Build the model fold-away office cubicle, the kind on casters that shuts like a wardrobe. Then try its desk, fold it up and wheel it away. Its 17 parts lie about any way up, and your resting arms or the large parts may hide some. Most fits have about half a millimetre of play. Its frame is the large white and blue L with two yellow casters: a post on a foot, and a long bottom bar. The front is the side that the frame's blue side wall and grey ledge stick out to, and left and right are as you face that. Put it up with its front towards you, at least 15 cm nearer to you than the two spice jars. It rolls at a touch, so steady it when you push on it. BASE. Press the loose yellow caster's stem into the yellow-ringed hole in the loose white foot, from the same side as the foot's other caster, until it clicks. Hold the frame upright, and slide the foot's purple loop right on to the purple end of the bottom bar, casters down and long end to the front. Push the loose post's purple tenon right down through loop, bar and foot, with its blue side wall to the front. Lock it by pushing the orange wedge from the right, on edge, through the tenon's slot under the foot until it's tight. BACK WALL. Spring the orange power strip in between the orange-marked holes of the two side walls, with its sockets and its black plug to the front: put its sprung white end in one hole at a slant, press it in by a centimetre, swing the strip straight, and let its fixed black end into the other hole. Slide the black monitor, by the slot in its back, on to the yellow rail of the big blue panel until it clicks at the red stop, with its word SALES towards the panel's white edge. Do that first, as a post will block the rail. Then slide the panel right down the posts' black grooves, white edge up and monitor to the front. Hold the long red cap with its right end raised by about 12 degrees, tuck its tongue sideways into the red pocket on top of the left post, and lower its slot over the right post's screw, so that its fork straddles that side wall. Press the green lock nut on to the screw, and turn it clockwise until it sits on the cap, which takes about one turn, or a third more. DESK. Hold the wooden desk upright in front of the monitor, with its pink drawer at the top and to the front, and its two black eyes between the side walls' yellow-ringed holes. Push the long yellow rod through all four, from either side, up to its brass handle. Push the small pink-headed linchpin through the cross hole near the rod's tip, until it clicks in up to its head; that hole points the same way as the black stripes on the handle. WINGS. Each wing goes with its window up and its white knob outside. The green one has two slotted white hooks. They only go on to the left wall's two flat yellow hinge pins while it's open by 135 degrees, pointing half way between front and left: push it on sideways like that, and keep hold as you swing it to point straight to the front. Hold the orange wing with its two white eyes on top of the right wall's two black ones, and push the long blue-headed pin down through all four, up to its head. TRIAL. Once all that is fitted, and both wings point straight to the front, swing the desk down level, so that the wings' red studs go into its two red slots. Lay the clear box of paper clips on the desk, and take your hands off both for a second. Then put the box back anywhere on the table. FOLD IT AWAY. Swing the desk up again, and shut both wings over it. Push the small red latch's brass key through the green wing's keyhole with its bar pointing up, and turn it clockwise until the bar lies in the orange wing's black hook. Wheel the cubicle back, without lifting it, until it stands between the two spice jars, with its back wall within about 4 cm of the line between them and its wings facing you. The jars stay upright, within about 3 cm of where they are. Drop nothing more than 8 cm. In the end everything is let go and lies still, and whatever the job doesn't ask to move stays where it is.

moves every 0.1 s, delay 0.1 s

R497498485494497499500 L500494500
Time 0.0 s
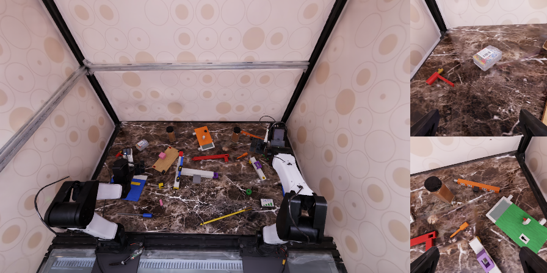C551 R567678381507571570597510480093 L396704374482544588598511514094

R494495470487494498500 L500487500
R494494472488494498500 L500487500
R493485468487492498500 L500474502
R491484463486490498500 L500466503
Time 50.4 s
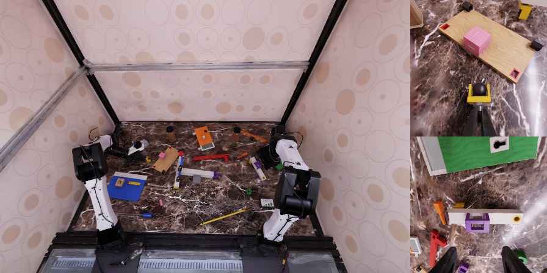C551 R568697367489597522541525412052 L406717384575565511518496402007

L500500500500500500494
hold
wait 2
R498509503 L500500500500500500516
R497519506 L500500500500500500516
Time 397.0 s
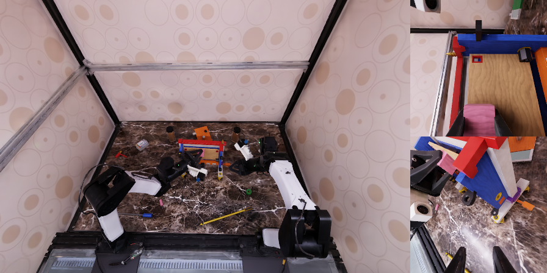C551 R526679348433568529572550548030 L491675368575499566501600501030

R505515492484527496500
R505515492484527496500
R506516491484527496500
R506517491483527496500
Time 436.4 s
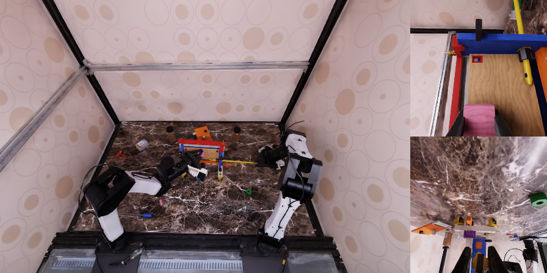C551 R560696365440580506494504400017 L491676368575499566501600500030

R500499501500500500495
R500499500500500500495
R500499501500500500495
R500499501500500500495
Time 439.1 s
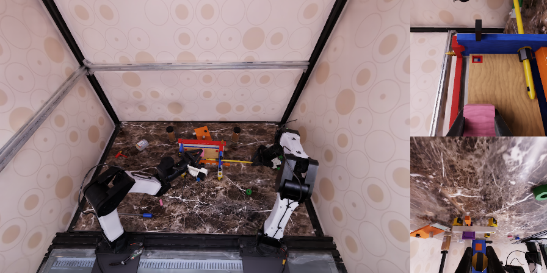C551 R554696365444583504494501400014 L491675368575499566500600500030

R486496500503500501500
R486495500503500501500
R486495500503500501500
R486495500503500502500
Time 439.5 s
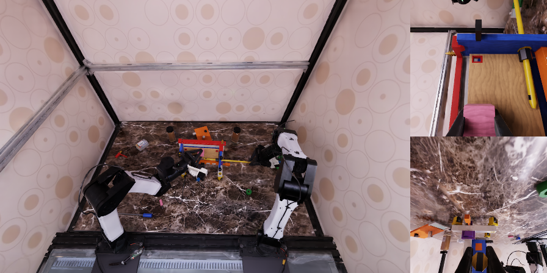C551 R552695366444583504494501400014 L491675368575499566500600500030

R487496500503500502500
R487496500503501502500
R486495500503500502500
R485495501503500502500
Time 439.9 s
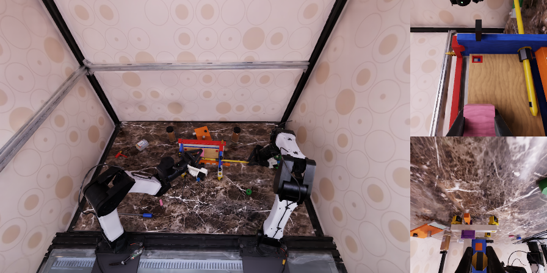C551 R550696366444583505493501400014 L491675368575499567500600501030

R483495501503500502500
R481495501503499502500
R481495499503499503500
R479495499503499503500 L501500498
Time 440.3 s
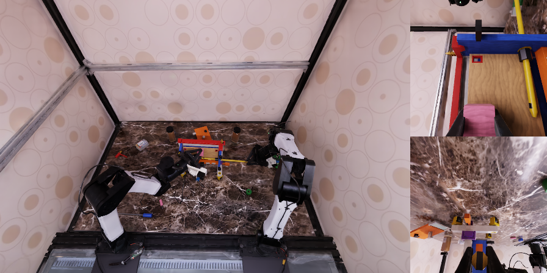C551 R549696367446584506493502400014 L490675369574499567500600501030

R476495498502499504500 L502501497
R500500500500500500500 L502500497
R500500500500500500500 L502500497
L503501497
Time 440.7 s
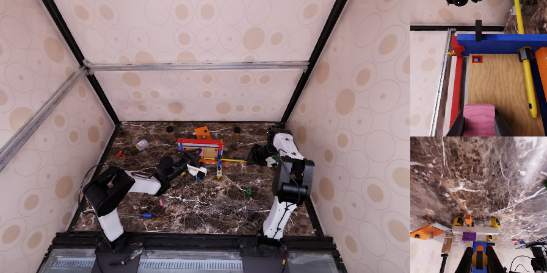C551 R549696367448585507492503400014 L490675369574499567500600501030

R498500499 L502501497
L502500497
L502501497
R498500500 L502500498
R498500500 L502500498
R498500501 L502500498
R498500501 L501501498
R498500501 L501500498
R498500501 L501501498
R498500501
R498500501
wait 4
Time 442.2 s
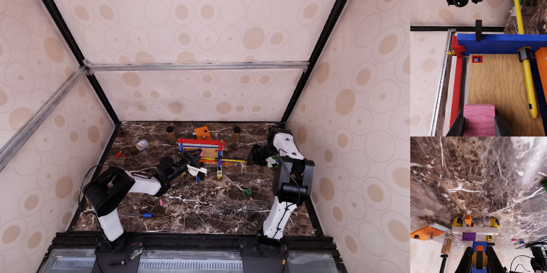C551 R549696367448585507492503400014 L490676368574499567501600501030

hold
R499498500
R499496500501500503500
R499494500501500504500
R499493500501500505500
R499491500500500505500
R500491499500500504500
R502493501
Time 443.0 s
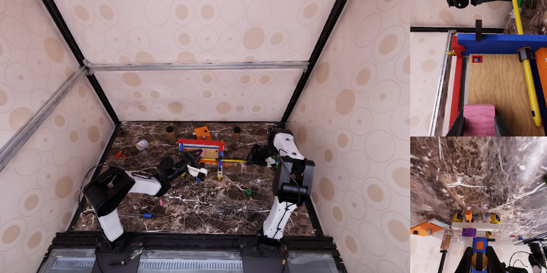C551 R548694366444583506493503400014 L491676368575499566501600500030

R504494502 L498500503
R505495503 L498500503
R506496503 L498499503
R506496503 L498499503
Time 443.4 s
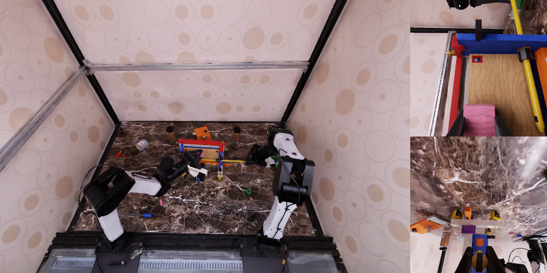C551 R547694366442582506494503400014 L491676368575499566501600500030

R506497503 L498500503
R506498502 L498499503
R506499502 L498499503
R505499503 L498499503
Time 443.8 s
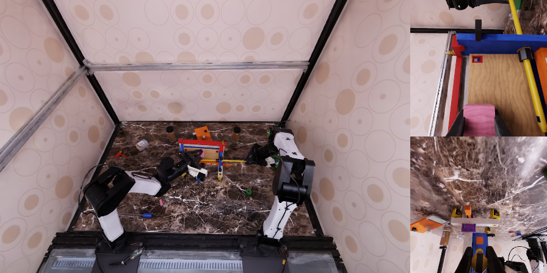C551 R547693366442581505494502400014 L491676367575499566501600500030

R505500503 L498499503
R505500504 L498499503
R505500504 L498499503
R505500503 L499499502
R504501503
R504501502
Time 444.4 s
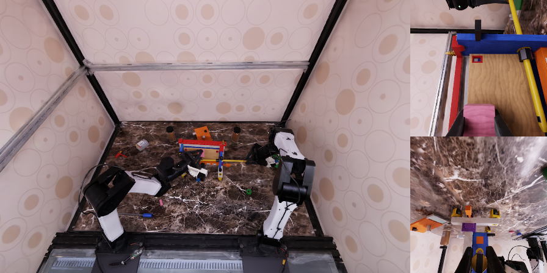C551 R547693366442581505493502400014 L491675367576499565501600500030

R504501502 L499500502
R503501502 L499500502
R503501502
R503501501
R503500501
R502502502
R501503502
R500504502
R499505502
R499506501
R498508501
R498508501
R498507501
R498507501
R498507500
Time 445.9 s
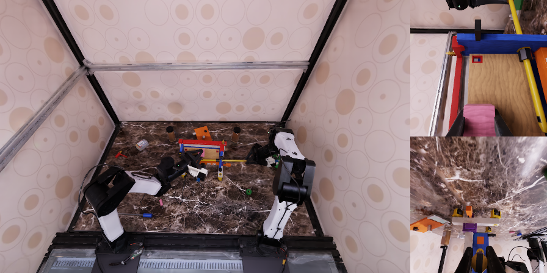C551 R547693366442581506493502400014 L491675368576499566501600500030

R498507500
R498507500
R498507500
R498507500
R498507500500501499514
R498507500500501499512
R496507497499500500506
R493506492497499501500
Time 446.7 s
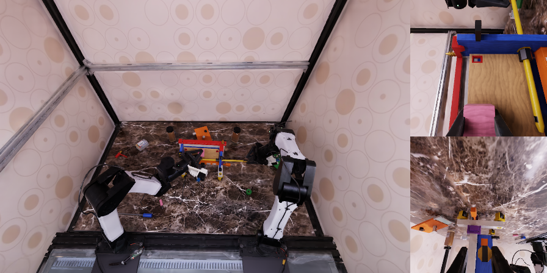C551 R549694368444582510491506401026 L491675368575499566500600501030

R492504491496498501500
R493501493497498501500
R495500494497499501500
R495500494497499501500
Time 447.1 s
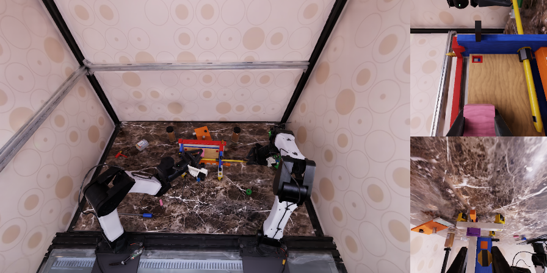C551 R549695368444582509491505401026 L491675368575499566500600501030

R495500494497499501500
R496499494
R497499495
R498499497
R499499498
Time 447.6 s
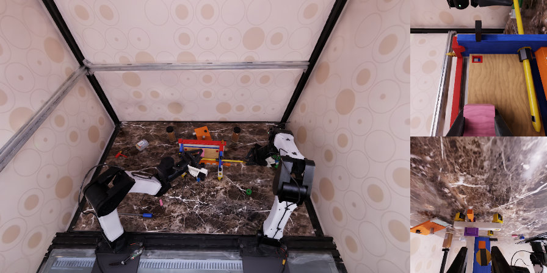C551 R548695367443582507492503400026 L491675368575499566500600501030

hold
hold
hold
hold
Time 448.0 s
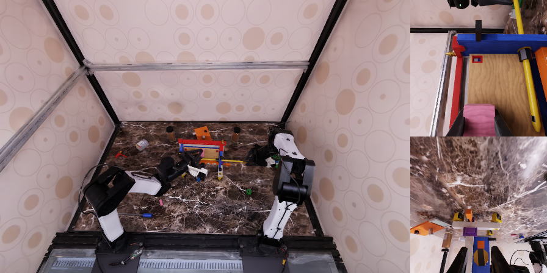C551 R548695366443582507492502400026 L491675368575499566501600500030

R505499500
R510499499
R513499499
R512499500
R512499502
R512499502
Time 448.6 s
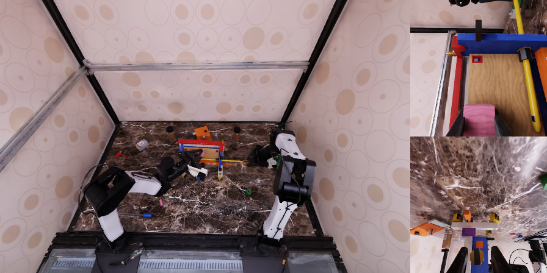C551 R550695365443582506492501400026 L491675368575499566501600500030

R513499503
R515499503
R514499504
R511500504
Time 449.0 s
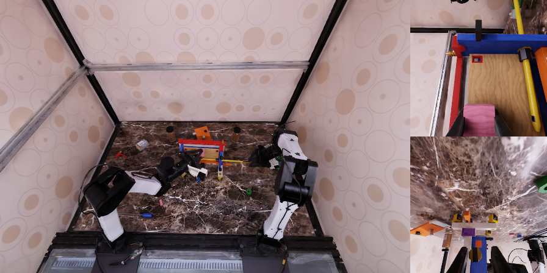C551 R552694365443582506491502400026 L491675368575499566501600500030

R508501505
R507502505
R506502505
R506502505
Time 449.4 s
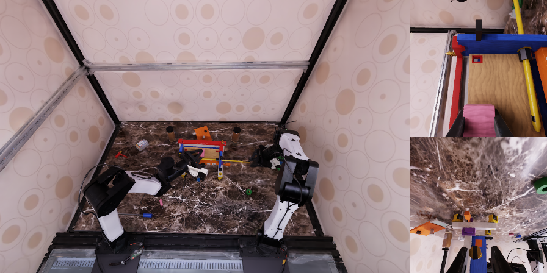C551 R553694364443582506492502400026 L491675368575499566501600500030

R506502505
R506502504
R504501502
R502500501
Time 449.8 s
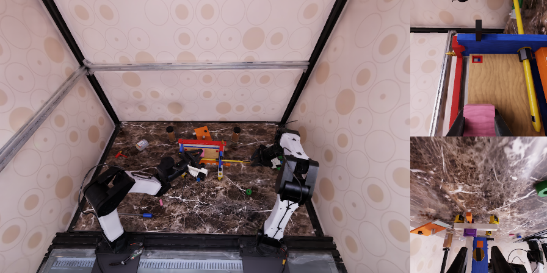C551 R554694366443582507492503400026 L491675368575499566501600500030

hold
R500500501500500500482
R500501500500500500482
R500501500500500500491
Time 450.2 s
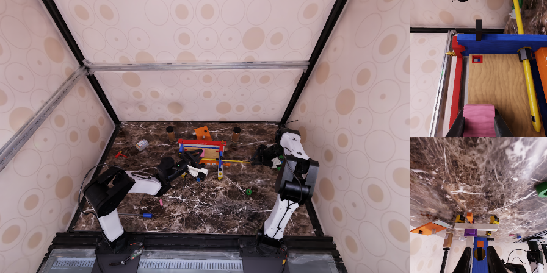C551 R555694366443582507492503400007 L491675368575499566501600500030

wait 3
R498500500
R496500500
R494500500
R492500500
R492500500
R490499500
R489499500
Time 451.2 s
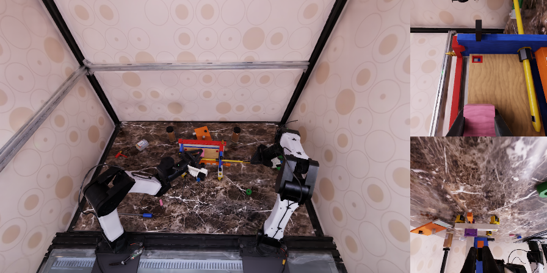C551 R554694366443582507493503400006 L491675368575499566501600500030

R489499500
R489498499
R487498499
R485497499
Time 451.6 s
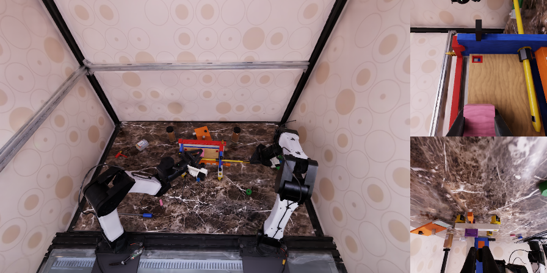C551 R553695367444582507492503400006 L491675368575499566501600500030

R482496498
R500500500500500500500
R500500500
L502500498
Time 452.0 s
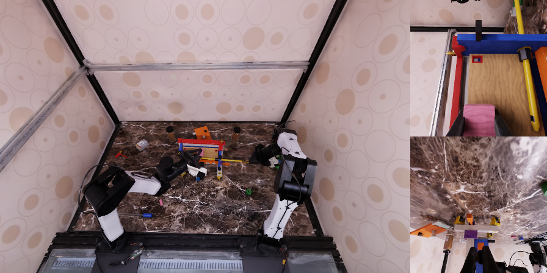C551 R552695367444583507492503400006 L490675369574499567500600501030

R498499500 L502500498
R498499500500500500523 L502500498
R498499500500500500523 L501500498
R498499500500500500513 L501500498
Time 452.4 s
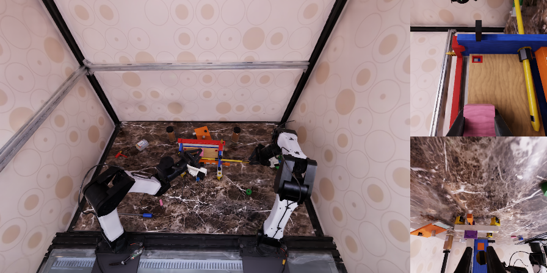C551 R552695367444583507492503400028 L490675368575499567500600501030

R498499500
R498499500
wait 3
R496499499
R493499499
R494499499
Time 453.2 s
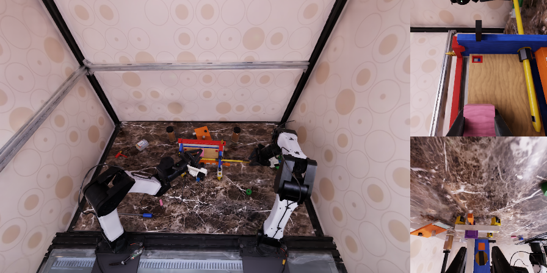C551 R552695367444583507492502400028 L491676368575499566501600500030

R492500498500500501500
R491500498
R492500498
R490499498
